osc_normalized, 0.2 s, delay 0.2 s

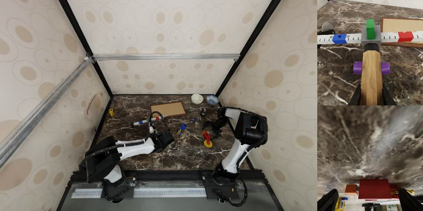R 287 -328 27, -19 39 -90, -90 -43 1, 90. L 268 106 106, 78 24 -58, 28 -96 -3, 28. Camera -55 64 799, 63 -1 -77, -1 -100 0

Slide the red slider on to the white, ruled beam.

[-0.003, -0.001, -0.001, 0.000, 0.000, 0.000, -0.90, 0.000, 0.000, 0.000, 0.000, 0.000, 0.000, 1.00]
